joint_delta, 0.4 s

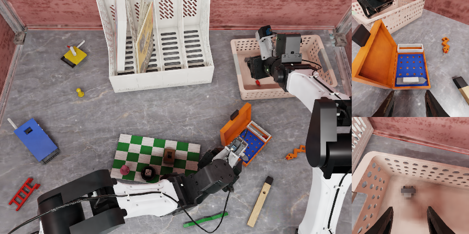R joints 1 130 92 -8 -11 -10, 583 -257 47, 67 20 -71, 29 -96 0, 50. L joints -66 117 61 24 -20 -11, 255 -154 60, 62 -60 -51, -70 -72 0, 43. Camera 12 -6 847, 42 1 -91, 2 -100 -1

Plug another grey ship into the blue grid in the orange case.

R500500500500500500499 L500501504500501501502
